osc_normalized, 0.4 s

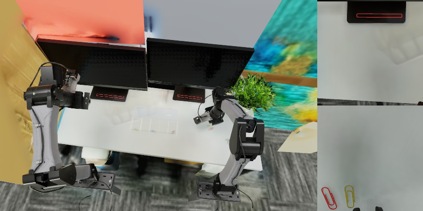R 368 -282 31, 7 2 -100, 92 39 7, 16. L 274 359 305, 48 2 -88, 0 -100 -2, 91. Camera -107 -3 966, 51 2 -86, 8 -100 2

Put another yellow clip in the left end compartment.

[-0.002, 0.001, -0.003, 0.002, -0.002, 0.005, 0.64, 0.000, 0.000, 0.000, 0.000, 0.000, 0.000, -0.99]
